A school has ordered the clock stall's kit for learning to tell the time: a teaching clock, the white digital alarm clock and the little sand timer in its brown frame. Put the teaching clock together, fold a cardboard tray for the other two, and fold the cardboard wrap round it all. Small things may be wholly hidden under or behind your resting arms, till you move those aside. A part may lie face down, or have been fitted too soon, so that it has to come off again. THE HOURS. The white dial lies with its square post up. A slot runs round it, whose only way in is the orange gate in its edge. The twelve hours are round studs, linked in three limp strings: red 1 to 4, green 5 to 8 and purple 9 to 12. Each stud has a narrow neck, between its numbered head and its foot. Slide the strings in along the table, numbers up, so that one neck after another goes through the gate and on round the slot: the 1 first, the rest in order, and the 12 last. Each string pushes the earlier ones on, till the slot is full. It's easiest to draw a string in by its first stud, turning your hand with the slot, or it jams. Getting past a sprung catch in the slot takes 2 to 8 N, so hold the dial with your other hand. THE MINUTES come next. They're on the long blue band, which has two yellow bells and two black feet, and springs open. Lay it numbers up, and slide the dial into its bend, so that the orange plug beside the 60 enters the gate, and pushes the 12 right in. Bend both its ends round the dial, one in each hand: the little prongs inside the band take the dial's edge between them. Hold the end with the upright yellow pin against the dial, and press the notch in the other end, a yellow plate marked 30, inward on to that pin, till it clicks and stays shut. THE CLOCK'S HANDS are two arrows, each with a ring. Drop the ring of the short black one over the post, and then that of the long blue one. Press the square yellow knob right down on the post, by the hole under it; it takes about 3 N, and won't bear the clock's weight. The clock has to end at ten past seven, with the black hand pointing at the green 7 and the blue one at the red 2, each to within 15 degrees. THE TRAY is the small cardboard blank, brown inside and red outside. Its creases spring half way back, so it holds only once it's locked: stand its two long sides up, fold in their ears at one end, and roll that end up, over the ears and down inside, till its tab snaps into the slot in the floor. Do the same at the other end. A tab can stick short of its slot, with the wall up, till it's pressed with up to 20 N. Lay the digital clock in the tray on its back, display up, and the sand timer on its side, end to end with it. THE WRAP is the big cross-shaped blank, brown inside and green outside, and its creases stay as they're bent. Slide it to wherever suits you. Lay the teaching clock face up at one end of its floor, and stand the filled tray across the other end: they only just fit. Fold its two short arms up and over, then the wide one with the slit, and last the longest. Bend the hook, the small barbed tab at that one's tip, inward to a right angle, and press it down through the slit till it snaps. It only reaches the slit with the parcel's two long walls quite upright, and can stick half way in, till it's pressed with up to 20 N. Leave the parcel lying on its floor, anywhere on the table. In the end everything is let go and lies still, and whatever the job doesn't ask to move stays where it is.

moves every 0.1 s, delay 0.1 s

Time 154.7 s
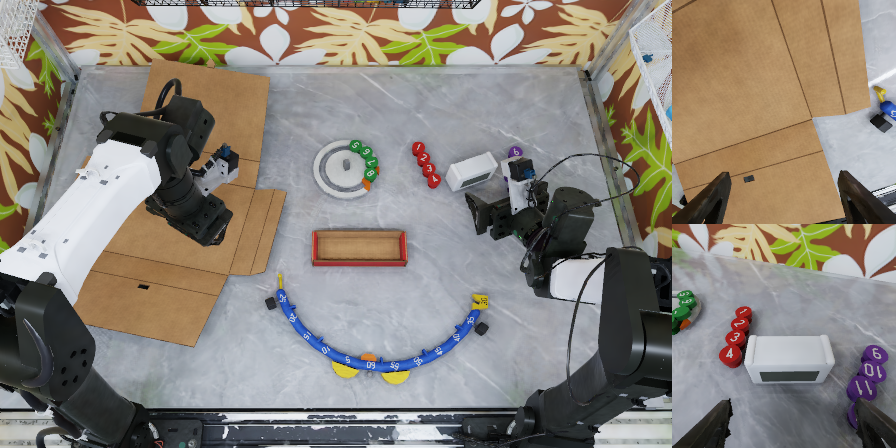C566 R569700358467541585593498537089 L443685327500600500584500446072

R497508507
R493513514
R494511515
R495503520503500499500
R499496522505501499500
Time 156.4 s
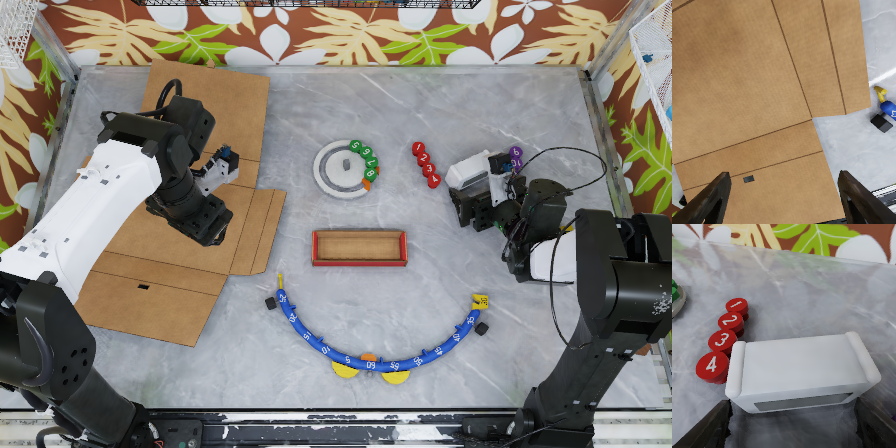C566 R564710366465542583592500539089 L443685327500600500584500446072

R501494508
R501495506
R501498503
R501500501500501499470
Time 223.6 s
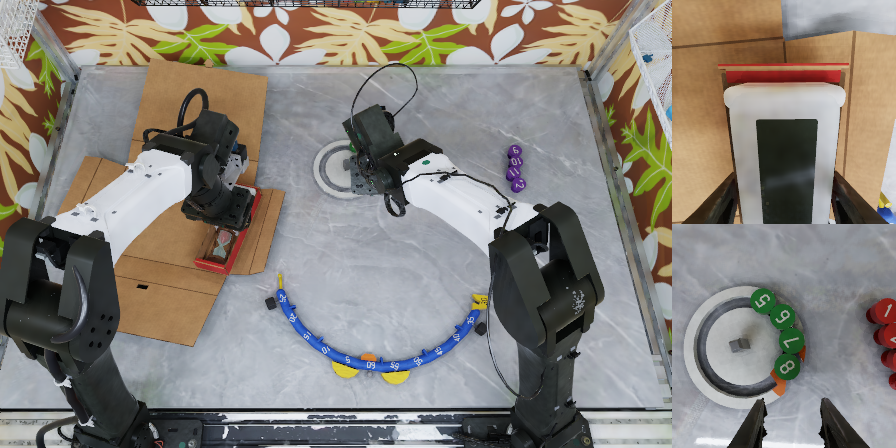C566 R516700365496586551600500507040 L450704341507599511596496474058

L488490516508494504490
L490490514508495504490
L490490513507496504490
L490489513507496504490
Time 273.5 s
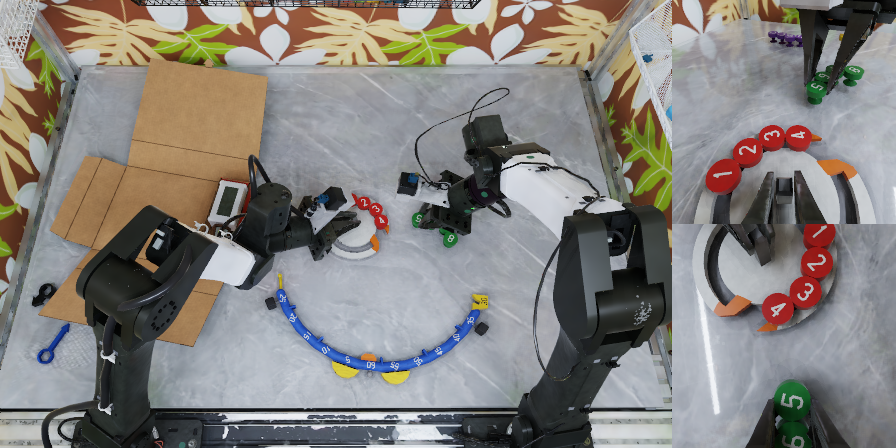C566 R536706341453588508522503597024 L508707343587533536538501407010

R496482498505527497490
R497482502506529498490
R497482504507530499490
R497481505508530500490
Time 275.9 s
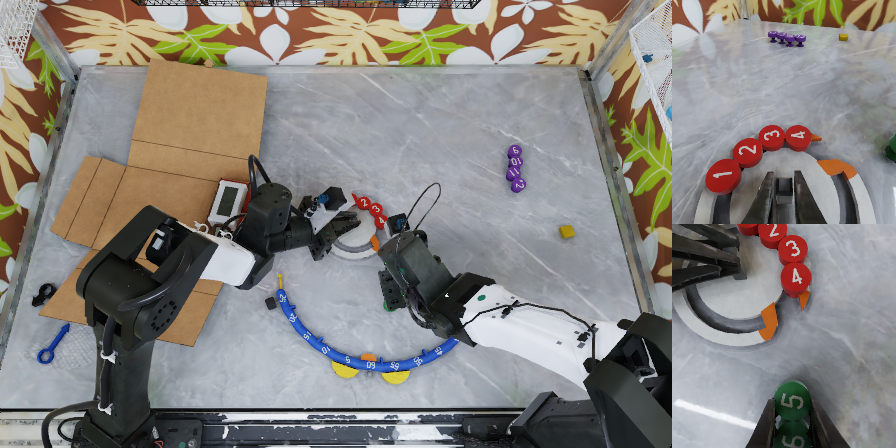C566 R525708320484583554595499530024 L508707343587533536538501407010

R496484509508503504490
R498482512508503504490
R498482512508503504490
R498482512508503503490
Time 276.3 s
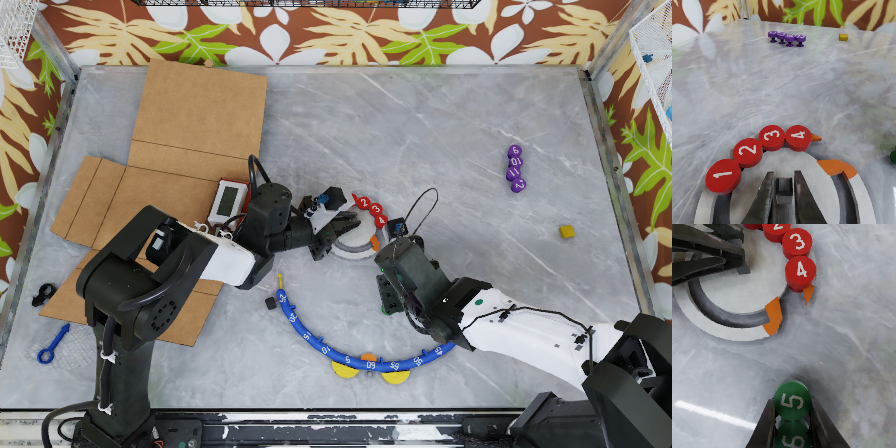C566 R524709319484583554596499529024 L508707343587533536538501407010

R498482512508503503490
R498484511507502503490
R498489508505501502490
R498494505503501501490
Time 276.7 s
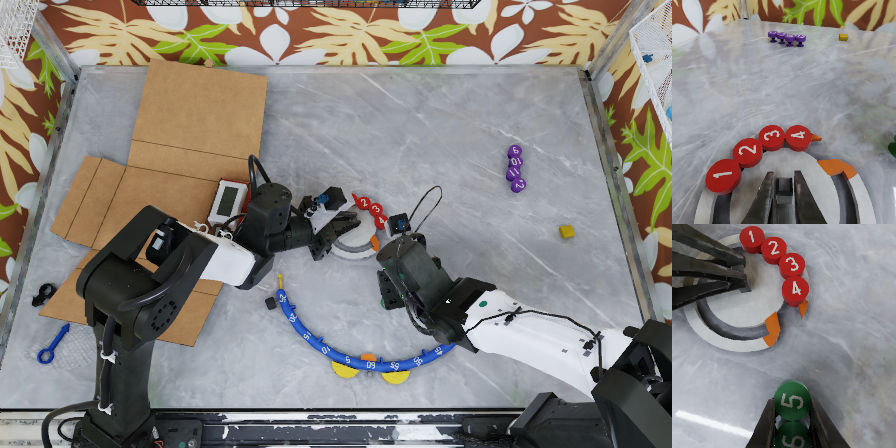C566 R524705321483579559596500527024 L508707343587533536538501407010

R499498503
hold
hold
hold
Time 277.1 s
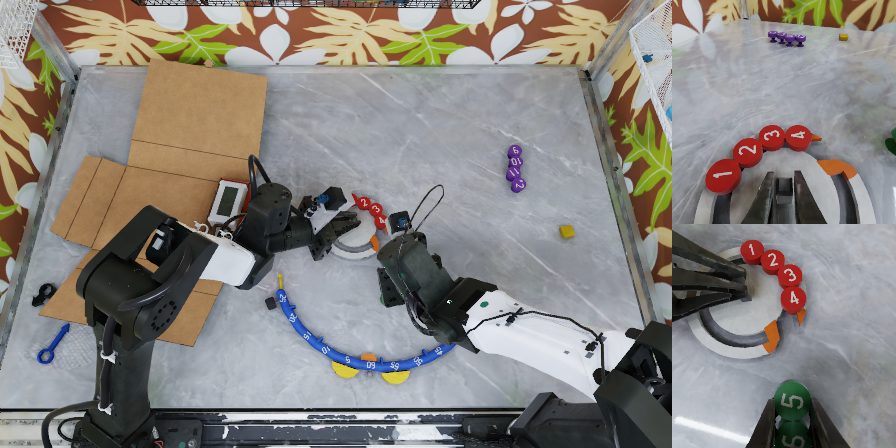C566 R524704322484578560596500527024 L508707343587533536538501407010

hold
R499507498500499500490
R499515496500498500490
R499518497
R501522496498498499490
R500516499
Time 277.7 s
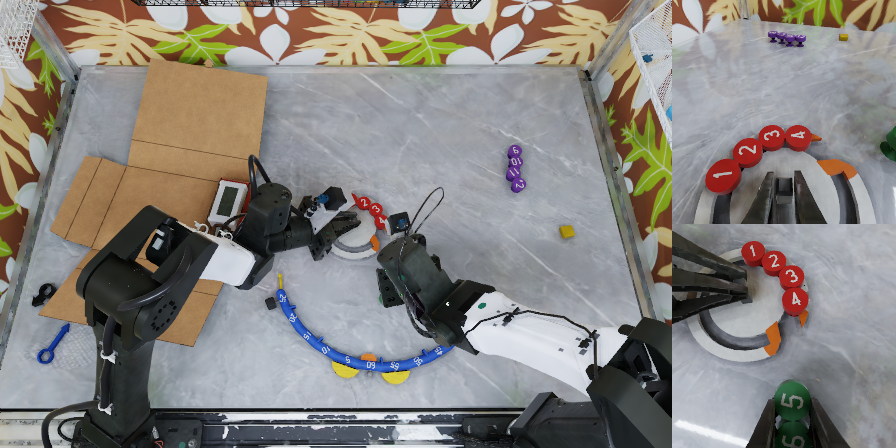C566 R524707322483577561596500527024 L508707343587533536538501407010

R499510501
R498508504
R497507506498498499490
R498507506497498498490
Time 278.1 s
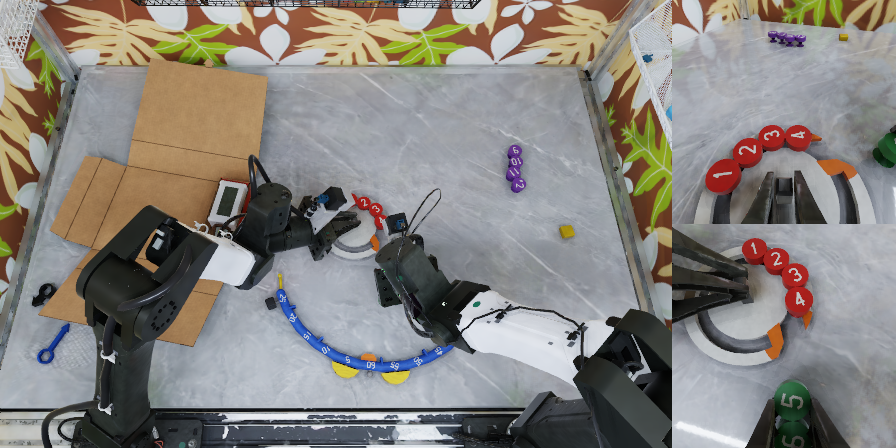C566 R522707324482576562596501527024 L508707343587533536538501407010

R499508505495498497490
R499508504493498497490
R499509502492497497490
R499509501491497497490
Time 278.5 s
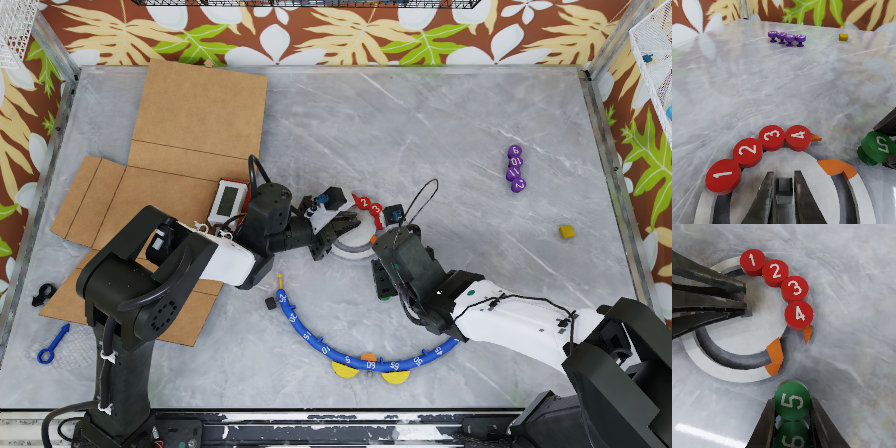C566 R521707327482577561597501526024 L508707343587533536538501407010

R500511500490497496490
R500511499491497496490
R501511496492497497490
R502511493494497497490
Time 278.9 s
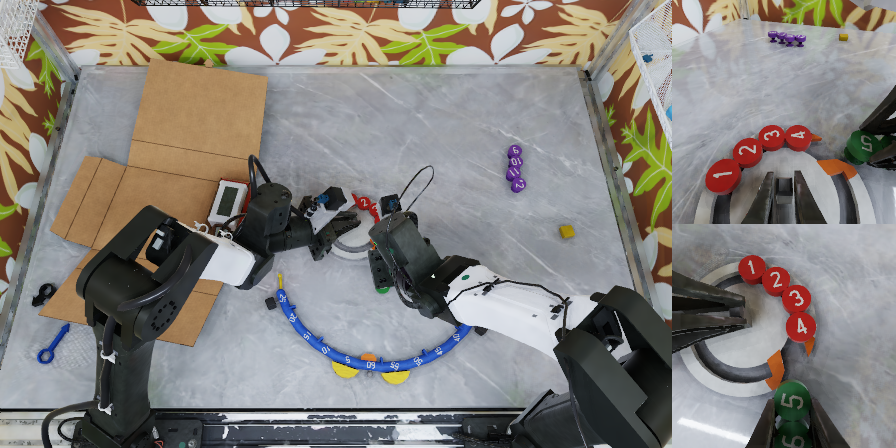C566 R521707329483580557596501527024 L508707343587533536538501407010

R502510493494497498490
R502509494495498498490
R502509495495498498490
R501507496496498498490
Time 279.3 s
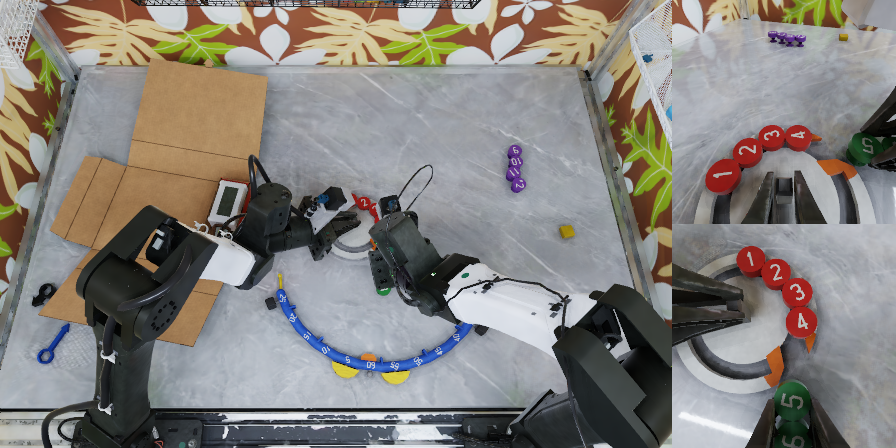C566 R521709328484582555596501528024 L508707343587533536538501407010

R500504497
R501504497
R501503497
R502503498
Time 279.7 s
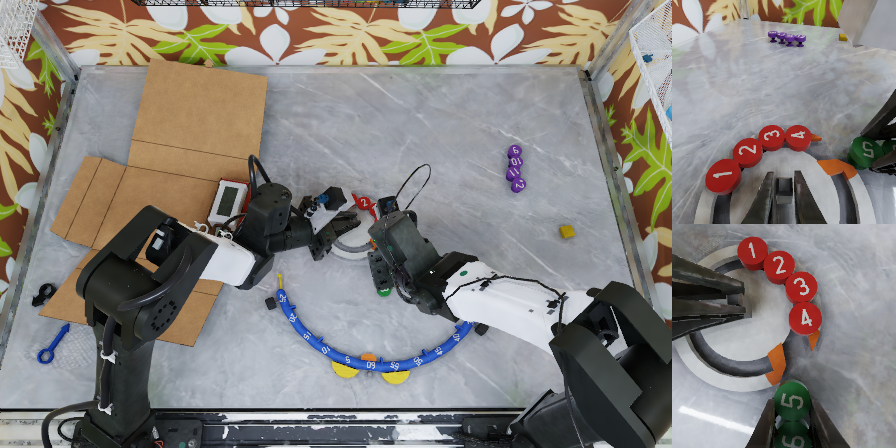C566 R521709328483583553596501529024 L508707343587533536538501407010

R502503498
R502503499
R502502499
R502502499
R502502499
R501502499
R501502499
R501502499
R501502499
R501502499
R501501499
R501501499
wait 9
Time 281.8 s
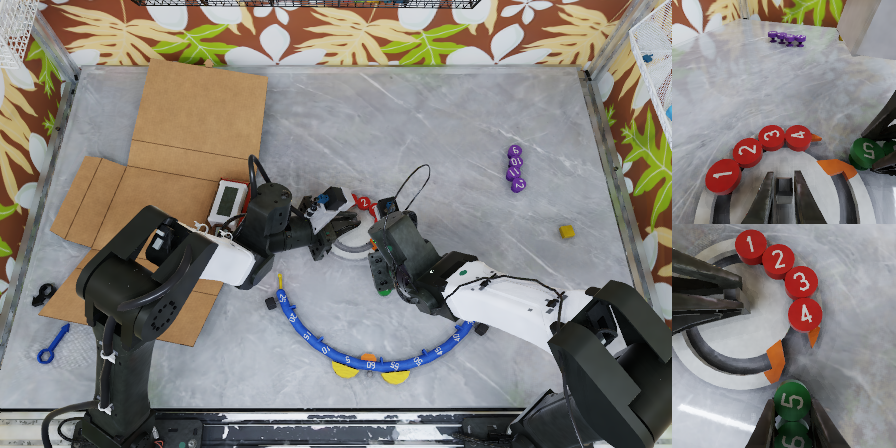C566 R521710328484584552596500529024 L508707343587533536538501407010

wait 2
R500501504
R500501508499501500490
R498501514
R496500518
R495500518
R495500517
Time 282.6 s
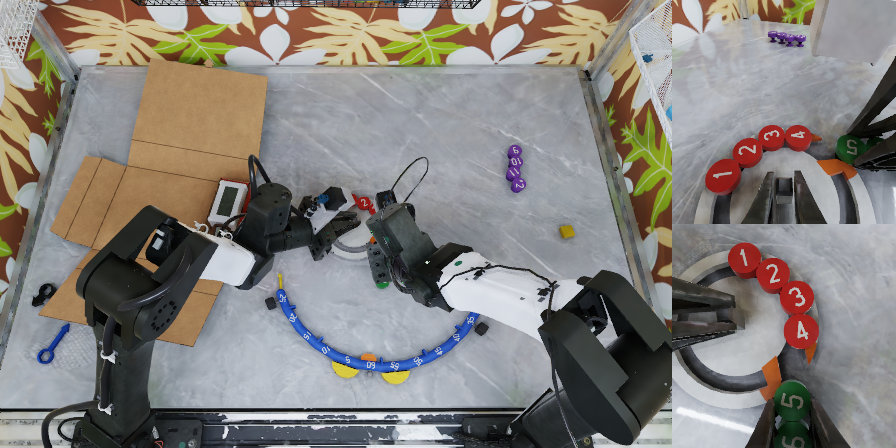C566 R520710333485584553596500527024 L508707343587533536538501407010

R494500516
R494500517500499501490
R495500517500502501490
R496500517500505502490
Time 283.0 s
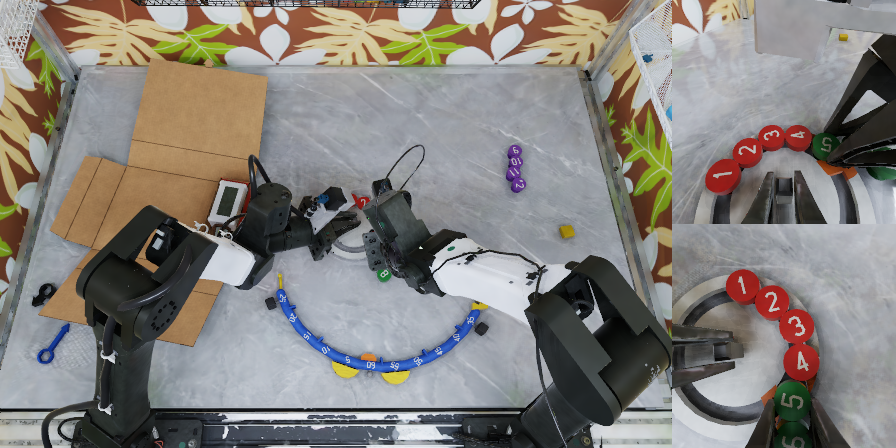C566 R519710338485584553596500527024 L508707343587533536538501407010

R498501518501511502490
R499501519501517502490
R500501521501517501490
R498501521502514501490
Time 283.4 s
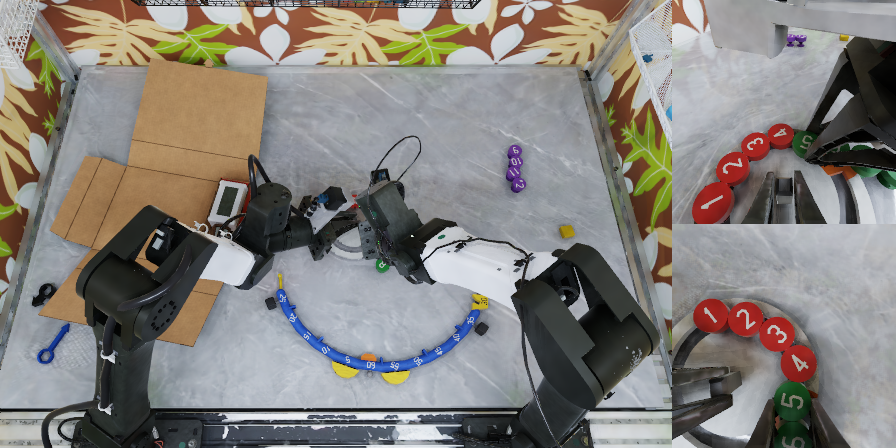C566 R518710344492583555599499515024 L508707343587533536538501408010

R496501519502509502490
R493501517503504502490
R492501514503497502490
R492501513504491502490
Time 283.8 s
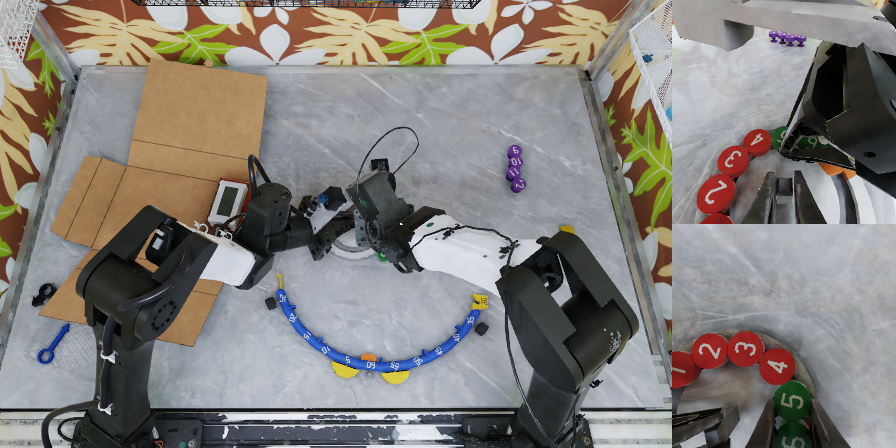C566 R517710347495582556599499511024 L508707343587533536538501408010

R491501513504486503490 L502500500
R489501513504483503490 L504500501
R490501511504482504490 L507500503
R491501511504483504490 L508500505
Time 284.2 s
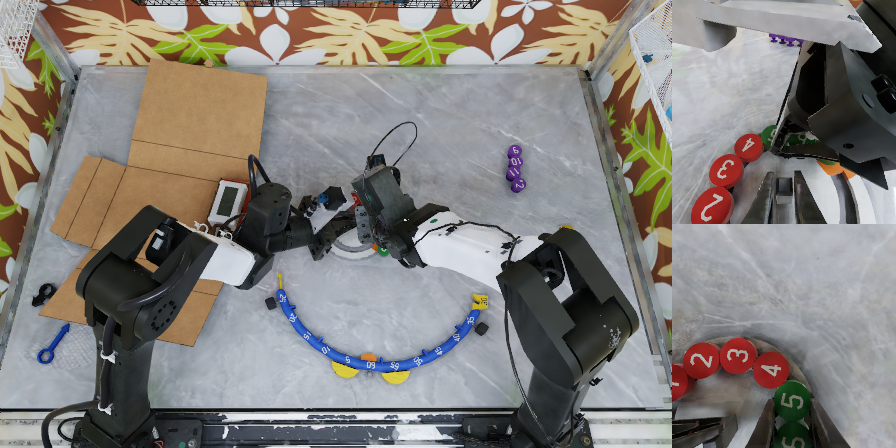C566 R517710349488582556597498524024 L508707343587533536538501408010

R495501511505486504490 L511500506
R498501510505487504490 L514500507
R500501509505488504490 L516500507
R502501509505489503490 L517500506
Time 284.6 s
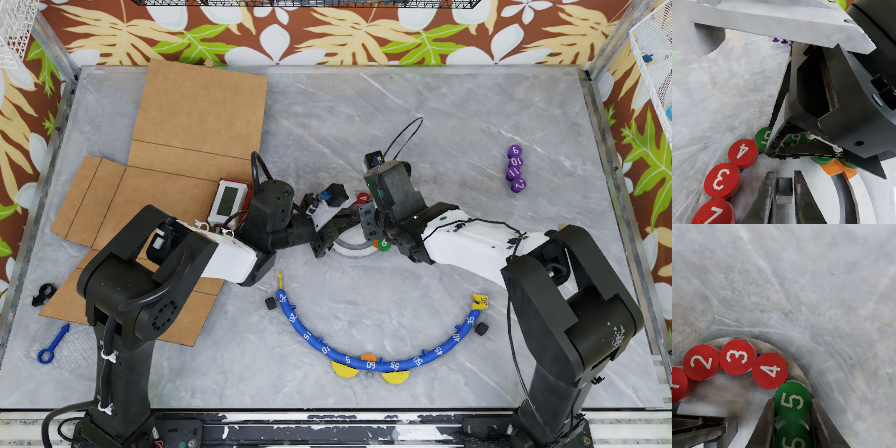C566 R517710352480580557594500534024 L509707345586534537539501408010

R502501507505488503490 L515500503
R502501507505487503490 L513500502
R499501506504482503490 L511500500
R496501506503478502490 L511500500
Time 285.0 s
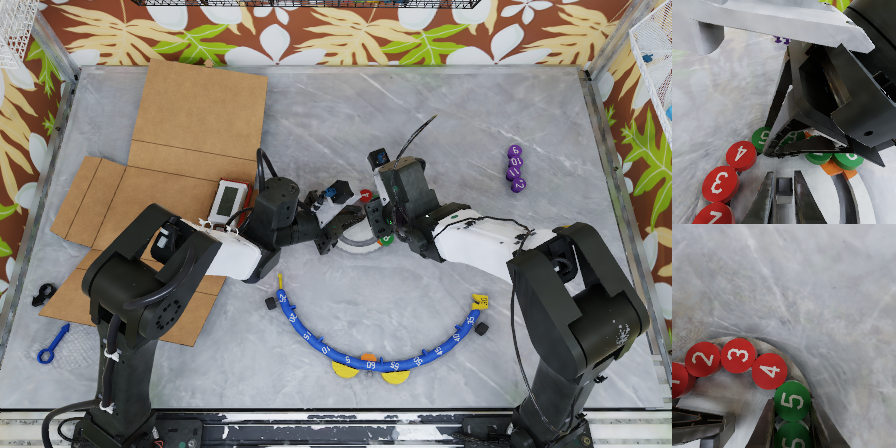C566 R518710354471577557589500545024 L510707346586535538540502408010

R493501505503477502490 L511500499
R491500506503477502490 L510500499
R489500506503478502490 L509500498
R487500505503477502490 L507500497
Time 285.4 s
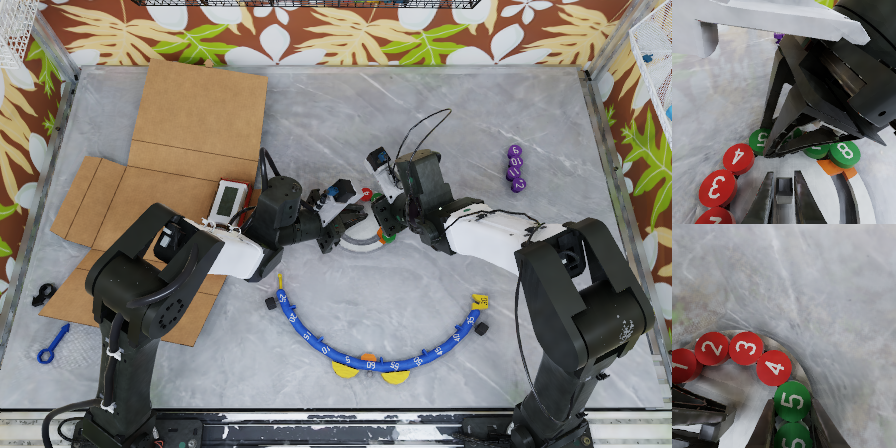C566 R518710356461577551579500561024 L512707347586534538539502408010

R485500503503477502490 L504500497
R484500501502476502490
R485500501502476502490
R484499500502476502490 L498500501
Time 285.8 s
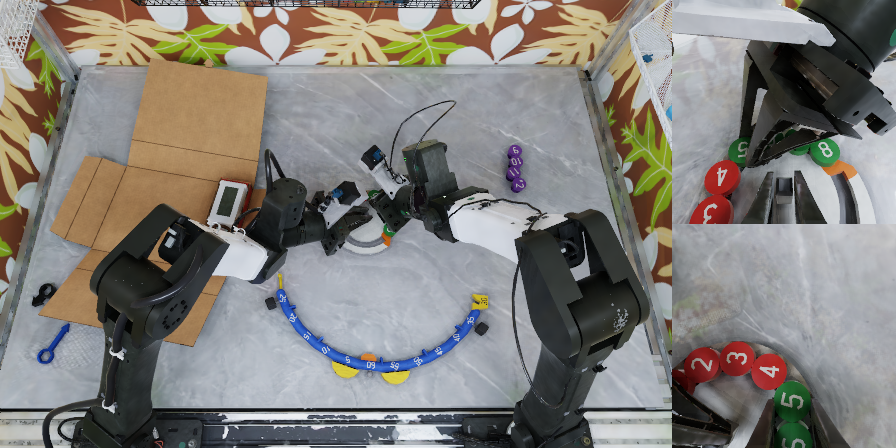C566 R516710357452576544566499575024 L513707345587534537538501408011

R484499499502476502490 L498500501
R484499499501476503490 L498500501
R484499498501475503490 L498500501
R485499497501475503490
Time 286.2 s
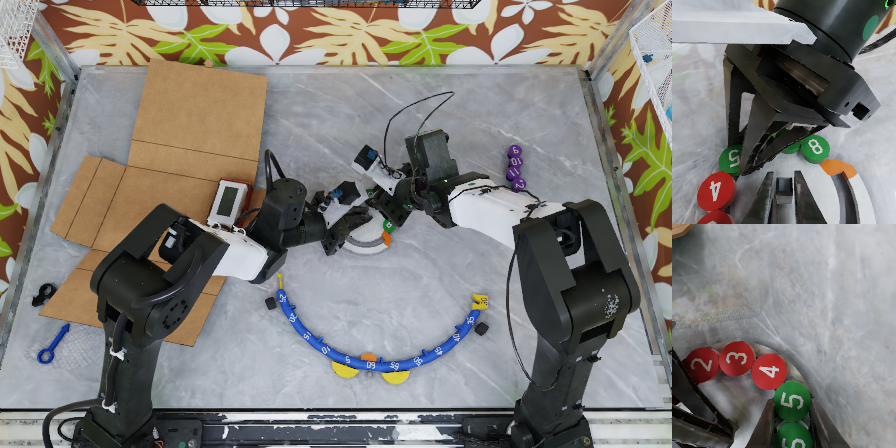C566 R514710358444576533550500586024 L513707345587534536538501408011

R487499497501474503490
R490499497501473503490
R492499497501480503490
R494499496501487503490
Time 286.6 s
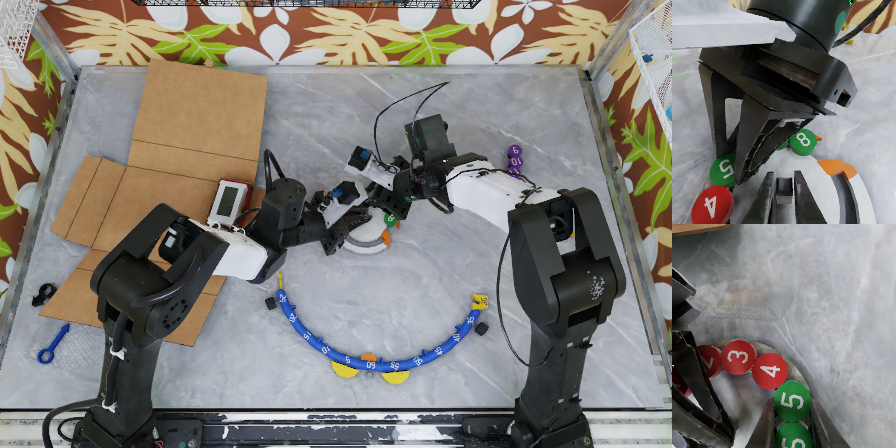C566 R512710358439576520530500595024 L513707346587533536538501408011

R495499496501492503490
R495499497500495503490
R496500497500496503490
R496500498499498502490
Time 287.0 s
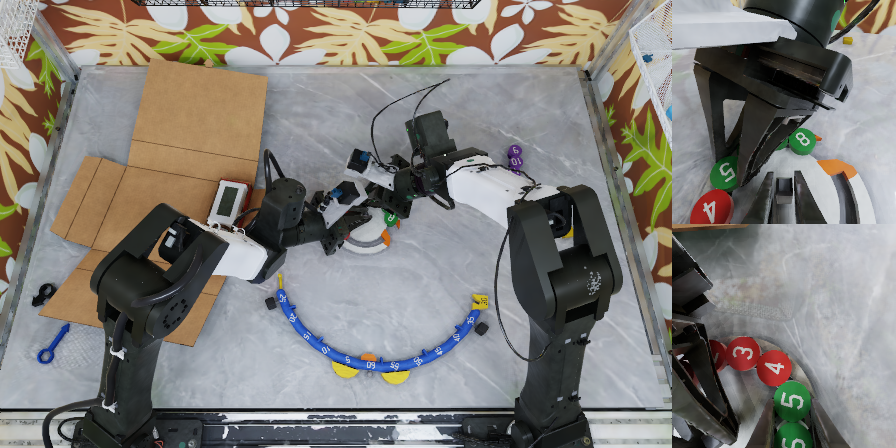C566 R512710357437576517525499597024 L513707346587533536538501408010

R496500499
R497500499
hold
hold
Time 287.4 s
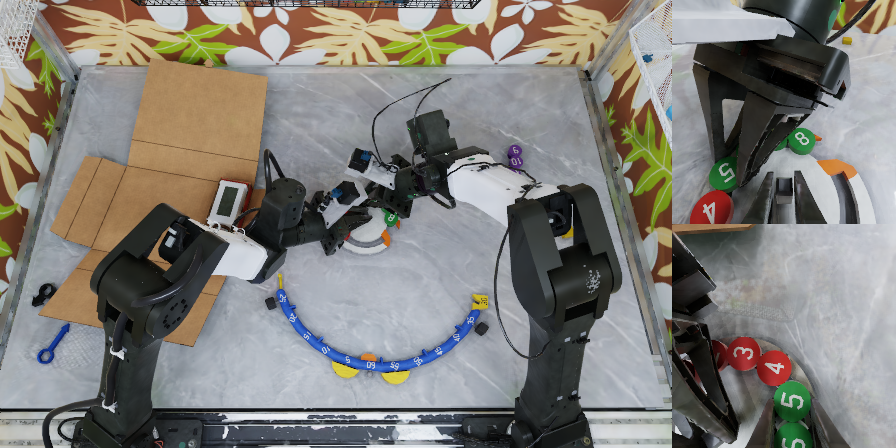C566 R512710357436575516524500597024 L513707345587533536538501407010

hold
R500500500
R500499500
R500499500501500501516
R500499500501500501516
R500499500500500501514
R500497500
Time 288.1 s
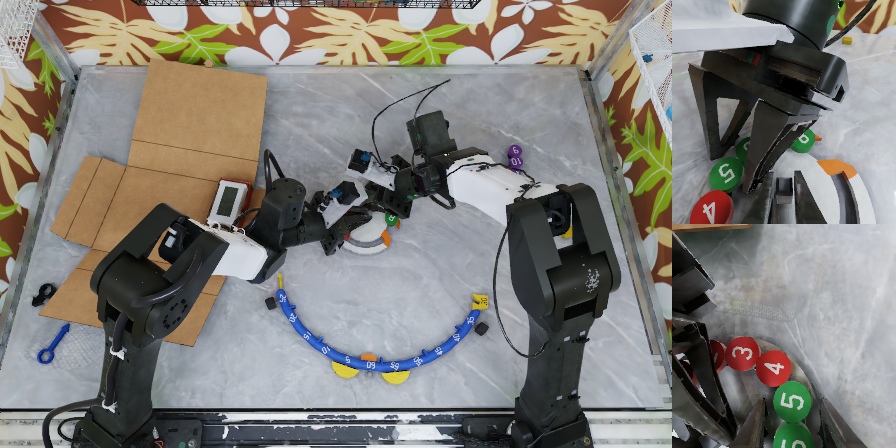C566 R511710357436575516524500597039 L513707345587533536538501407010

R501497500
R501497500
R500497499
R500497499
R500498499
R500497500
R500489500
R500482500
R501472500
R500462501
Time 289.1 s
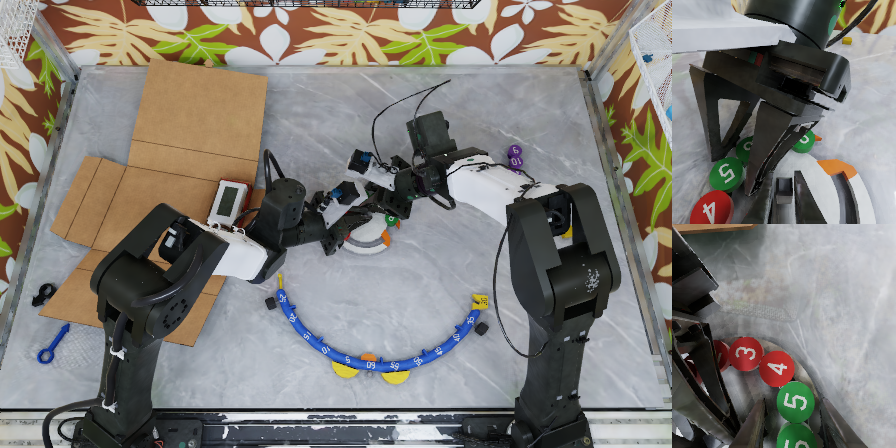C566 R512710356436575514524503597039 L513707345587533536538501407011

R500457503
R499455505504500500500
R513465509501507498500
R526475512498514495500
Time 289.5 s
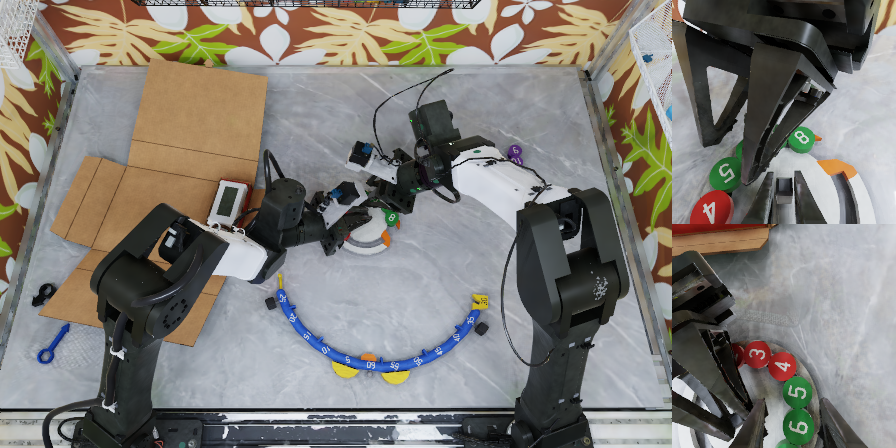C566 R512702356436576514525504597039 L513707345587533536538501407011

R538483514495520493500 L496500500
R546486518495524491500 L493500498
R547486520496526491500 L490501496
R546484520497527491500 L488501494
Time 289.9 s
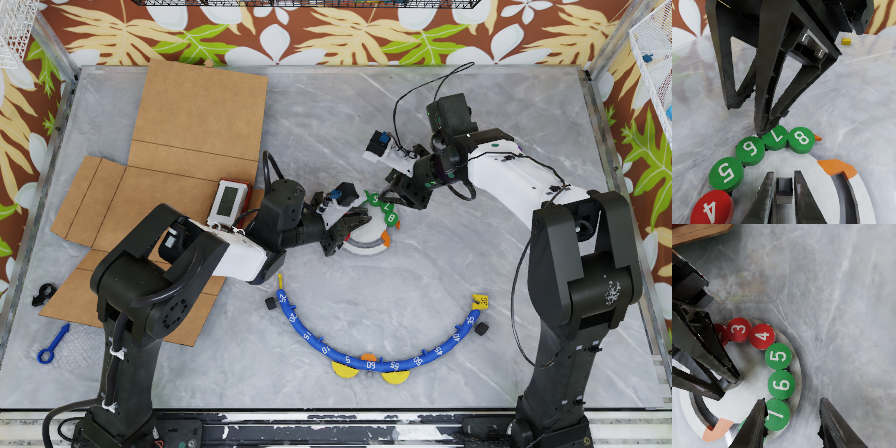C566 R524703358444581517543510590039 L513707345587532536538501407011

R545483520498527491500 L486501495
R546483521498528491500 L485501495
R547484521499528492500 L489501497
R548483522500529492500 L492501498
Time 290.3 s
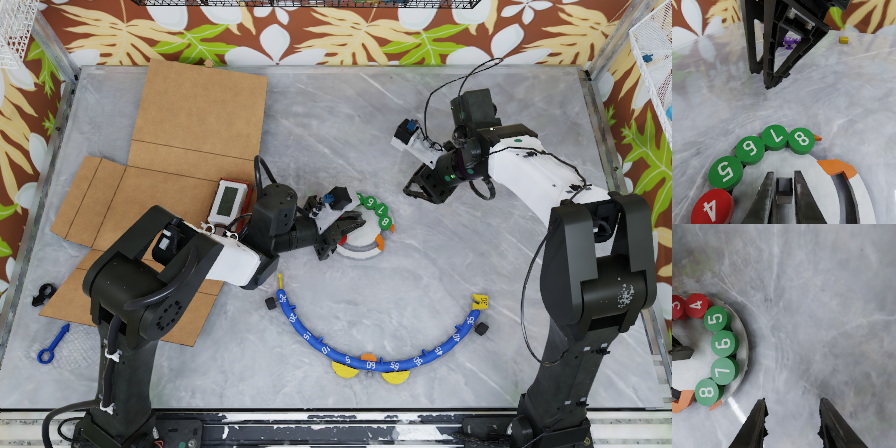C566 R536703362456587524564512575039 L510707343587532536538501408011

R548483522501529492505 L495501499
R548482522502529492505 L495501500
R548481522504529493500 L495501500
R549480523505529493500 L495501500
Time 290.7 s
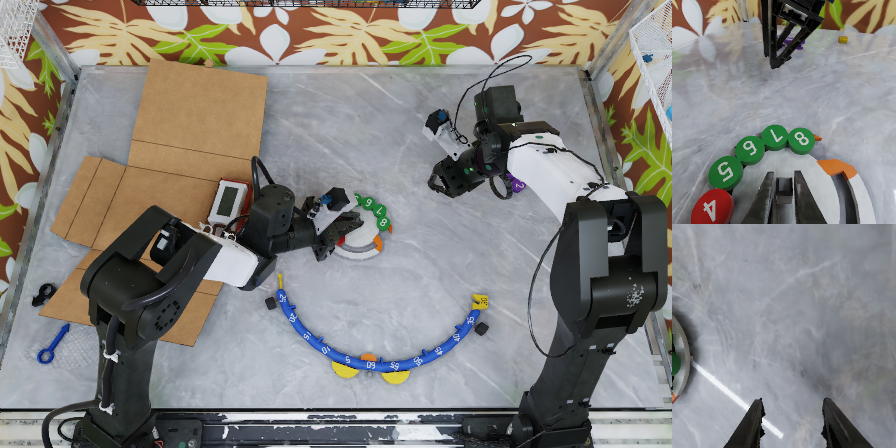C566 R550705365469591529583511555043 L509707343588532536538501407011

R550480523506530493500 L496501500
R549480524508530494500 L497501500
R549479526509530494500
R550479526510530494500
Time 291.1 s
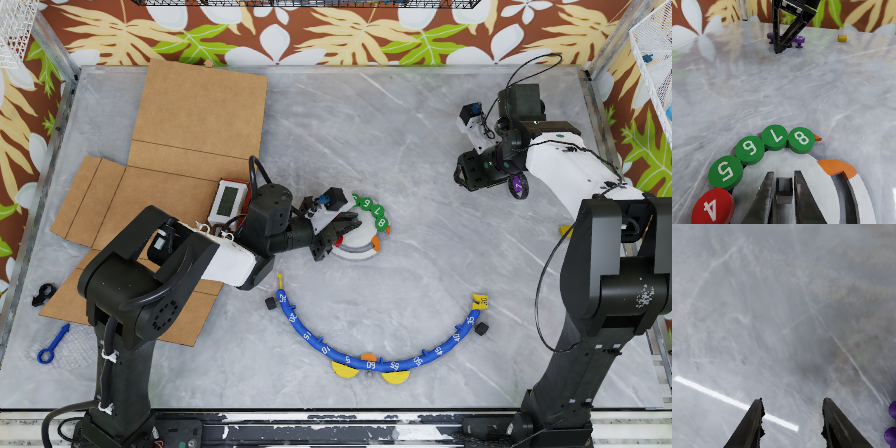C566 R564705368482592535595507531043 L508707343587533536537501407010

R537480522510522495500
R534480521510520495500
R532481520510519495500
R533482519510519495500
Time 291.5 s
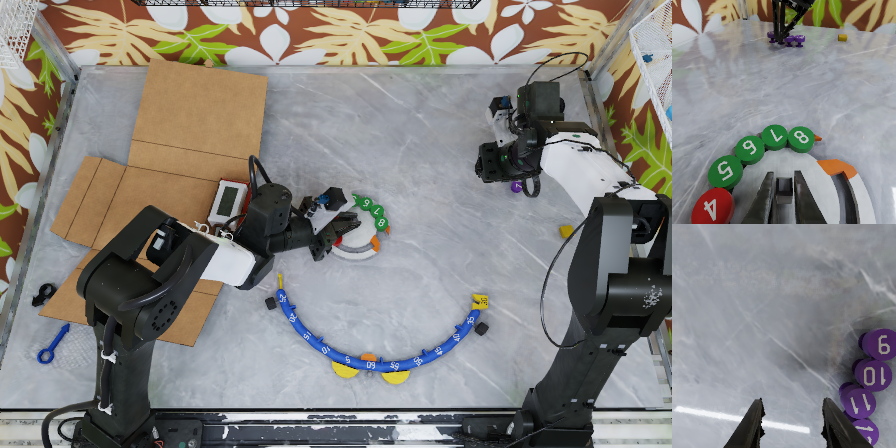C566 R573704371491591540599504512043 L508707343587533536538501407010

R528483517509515496500
R525484516509514496500
R522485515508512496500
R521486514508512496500
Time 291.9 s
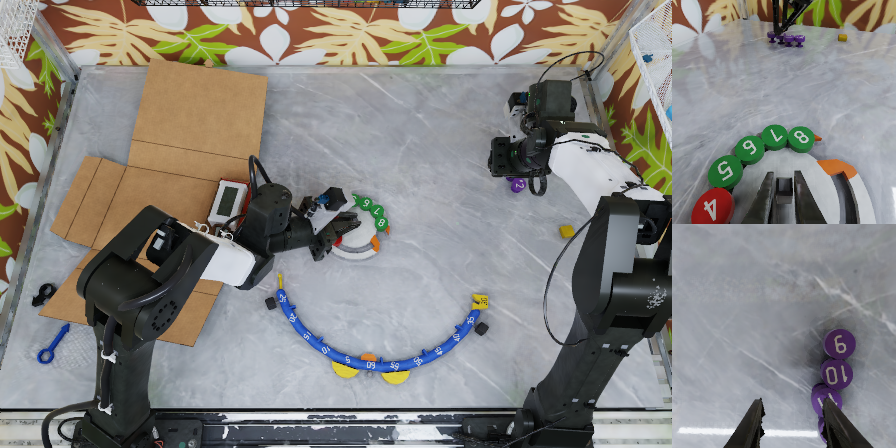C566 R578703374497590544600503500043 L508707343587533536538501407010

R521487513508511496500
R520487513508510496500
R520488512507510496500
R519489511506510496500
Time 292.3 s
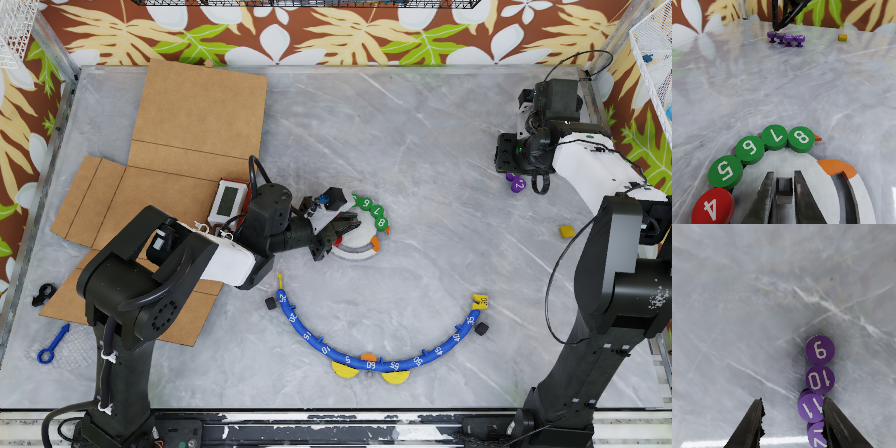C566 R582703375500589546600503494043 L508707343587533536538501407010

R519490510506509496500
R516490510506507496500
R513490509505506497500
R511491509505505497500
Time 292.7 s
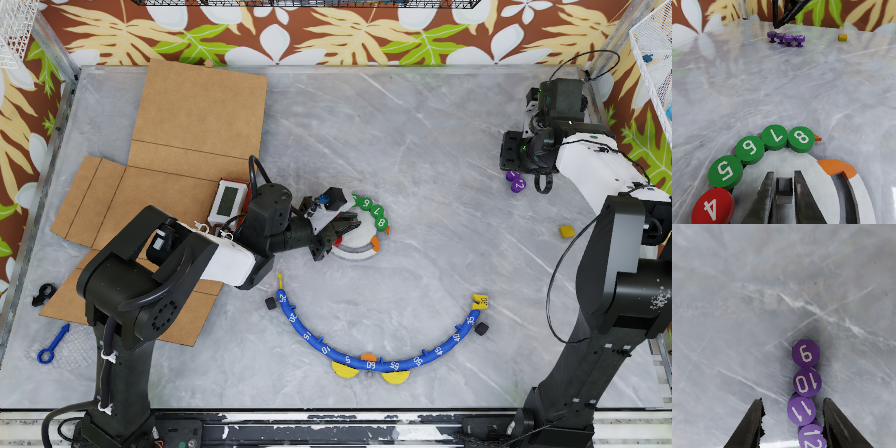C566 R584702376503588547599503489043 L508707343587533536538501407010

R510491508505504497500
R510491508505504496500
R510491508504504496500
R508492506504503497500
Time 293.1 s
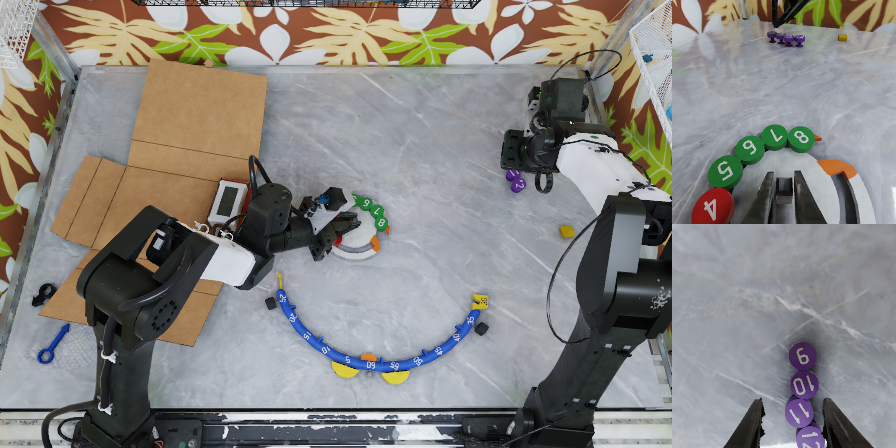C566 R585702376504587549599502488043 L508707343587533536538501407010

R506493505503502498500
R504494504502501499500
R501495502
R500496502
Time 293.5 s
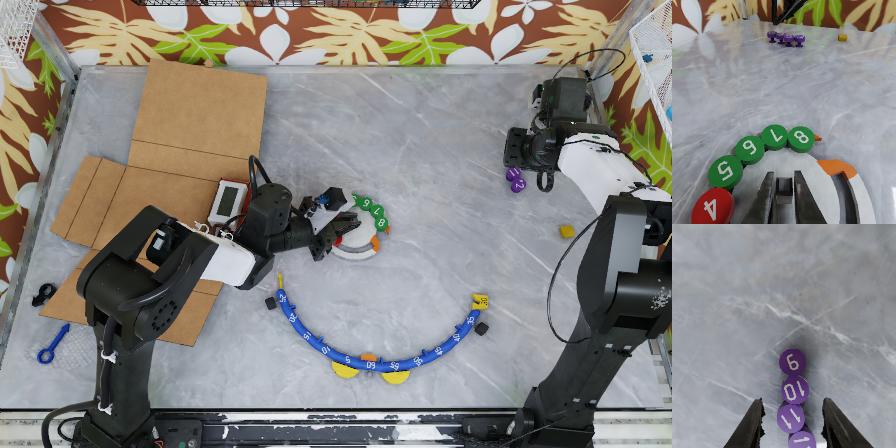C566 R587701377507587550599500485043 L508707343587533536538501407010

R499496502
R499496502
R499496502
R499496501
R499498500
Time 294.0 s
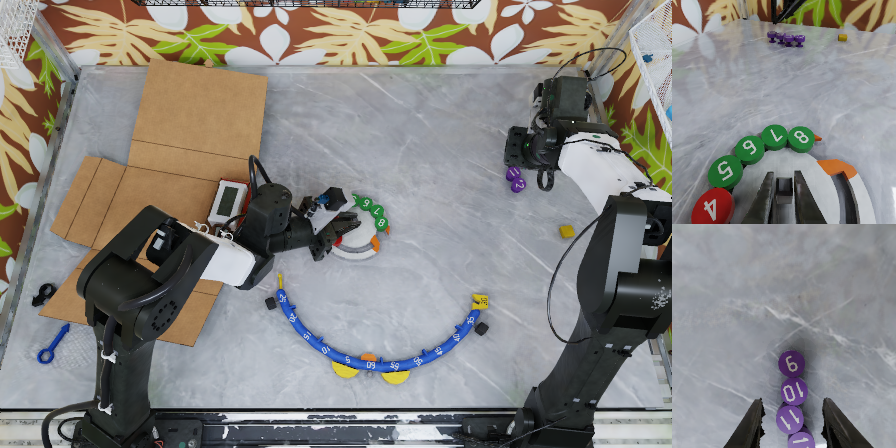C566 R587701378507586550599500485043 L508707343587533536538501407010

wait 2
R500506504500497500500
R501512508501495500500
R502519512501493499500
R503527514501492499500
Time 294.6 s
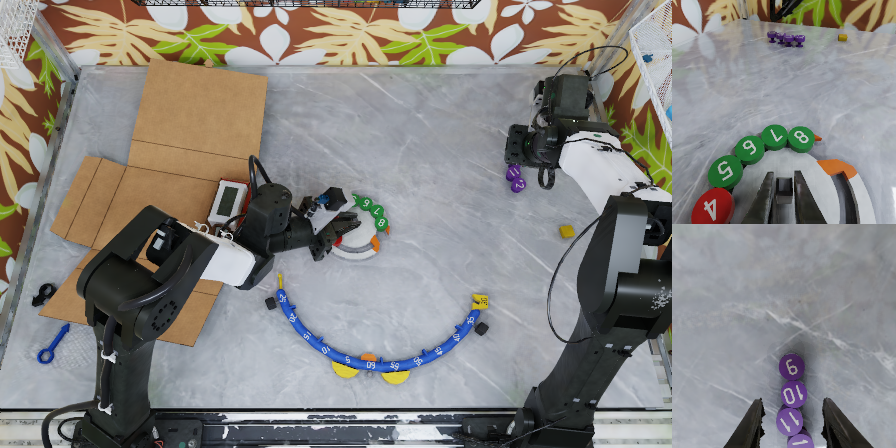C566 R587700379507585552599500487043 L508707343587533536538501407010

R502531513499493500500
R501530511499495500500
R500522509499496500500
R500517508
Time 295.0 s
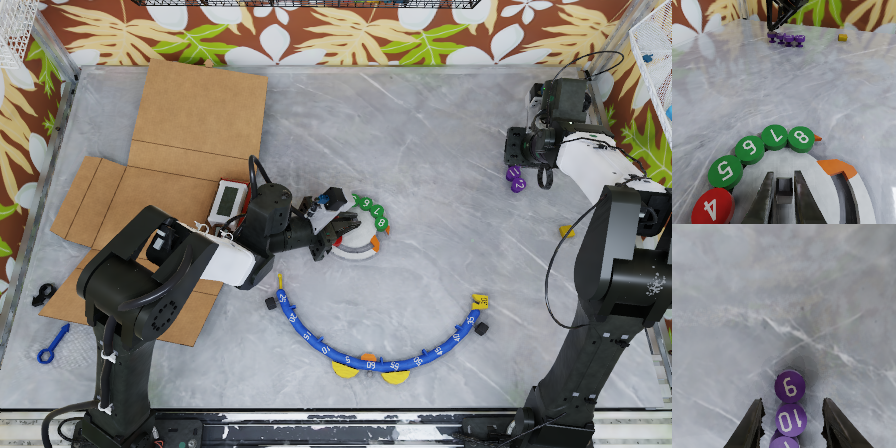C566 R588706382505585552600499491043 L508707343587533536538501407010

R500514506
R500514503
R499516501499499501492
R499516500498499501492
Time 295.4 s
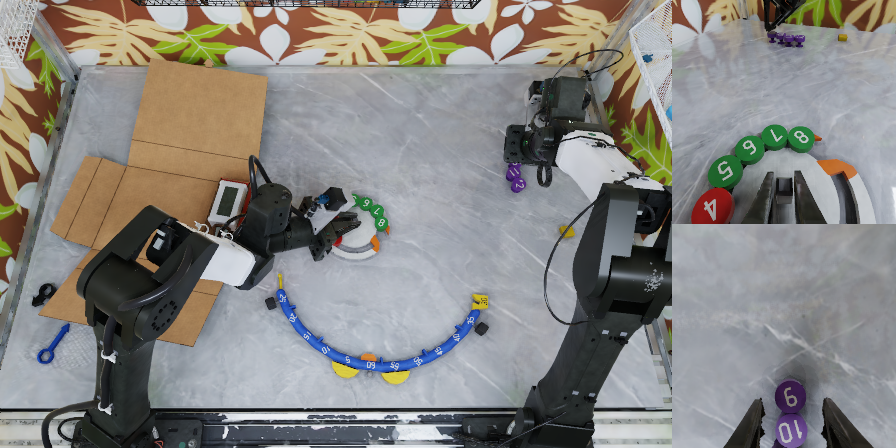C566 R588705383505585553600499492040 L508707343587533536538501407010

R499517500498499501495
R499515499
R500510499
R500503499
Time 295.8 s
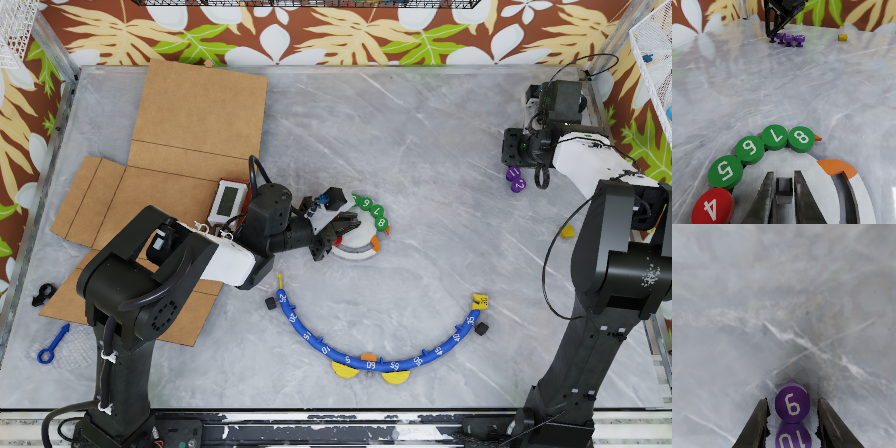C566 R588709383504586552600500493036 L508707343587533536538501407010

R500500500500499500464
R500500499500500500464
R500500499500500500476
R500500499500500500476
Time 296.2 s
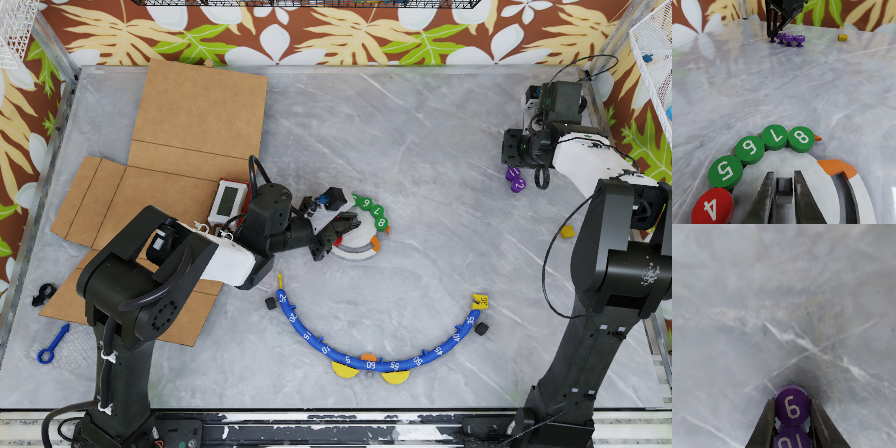C566 R588709384504585552600500493024 L508707343587533536538501407010

R500501499500500500476
R500496499
R500491498
R500482498
R500473498
R490467489500498500490
R480462481502497500490
R471459474504495500490
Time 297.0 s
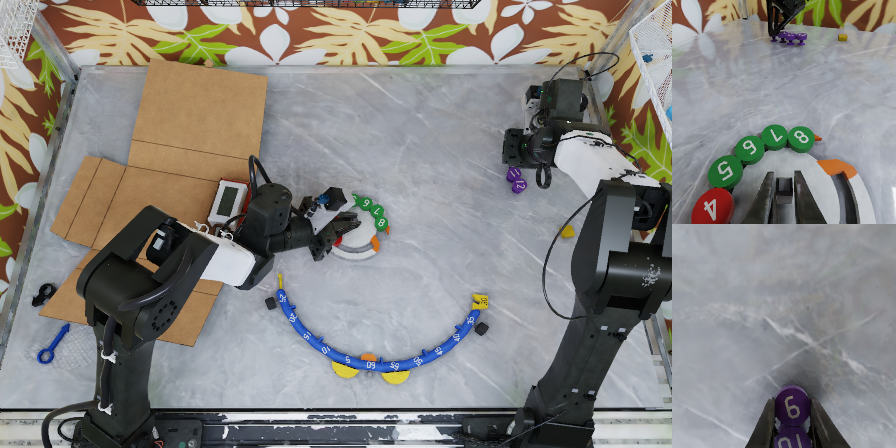C566 R587706381503586550600500493024 L508707343587533536538501407010

R476468479503496500490
R472479479503496500490
R472488476502496501490
R468492468502496501490
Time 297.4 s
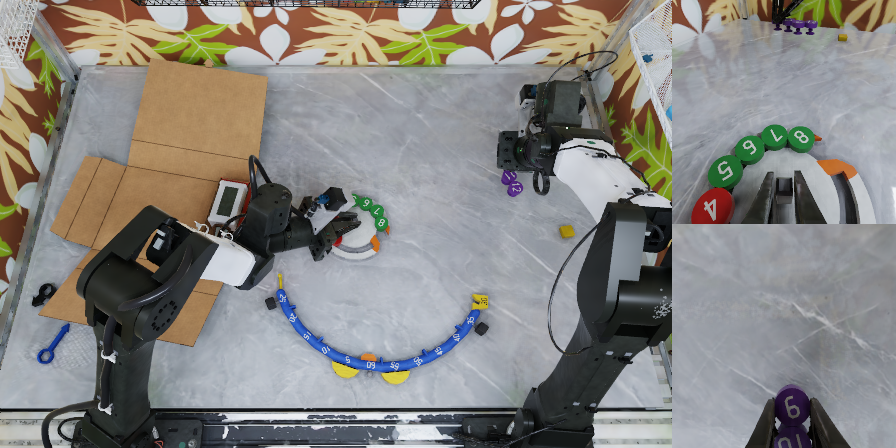C566 R578702371500586550600500500024 L508707343587533536538501407010

R473486480504497501490
R473482484506498500490
R473482483507498500490
R469486475506497500490
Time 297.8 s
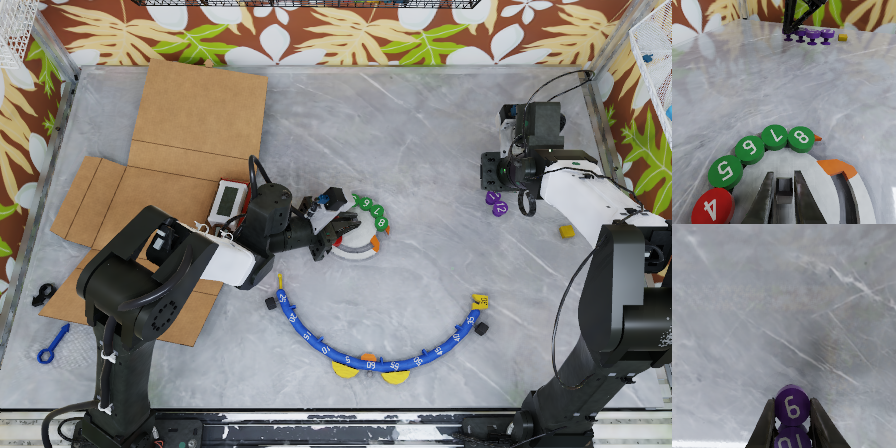C566 R570701365497586551600501505024 L508707343587533536538501407010

R476486481505498500490
R477485483506499500490
R476486481507499500490
R472488474506499500490
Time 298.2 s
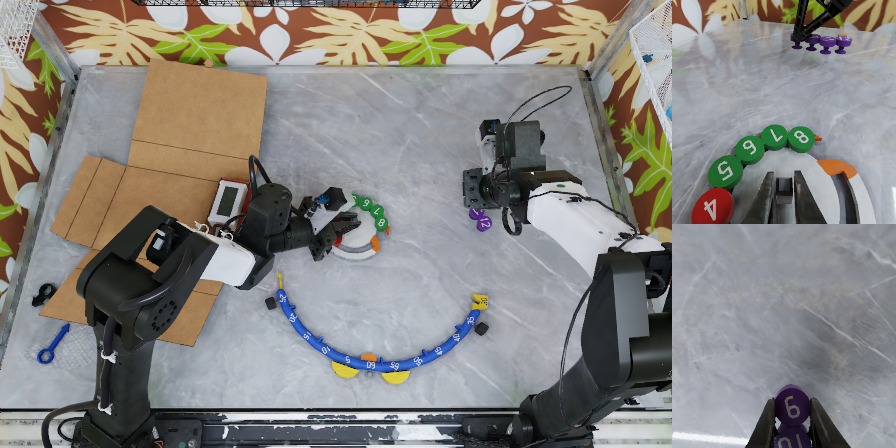C566 R560701355493585552599501511024 L508707343587533536538501407010

R476487481506499501490
R477487483506500501490
R476488481506500501490
R472490475506499500490
